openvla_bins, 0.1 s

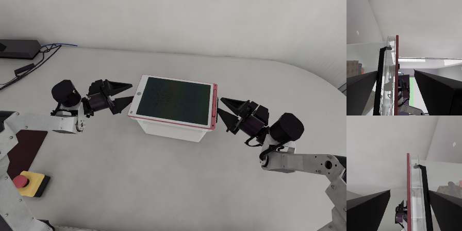R 162 -33 545, -72 -59 36, 0 52 85, 59. L -149 -81 574, 93 -32 20, 0 -52 -85, 61. Camera 635, 0 -51 -86

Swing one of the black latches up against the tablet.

129 128 127 128 128 129 171 127 127 127 128 128 128 171
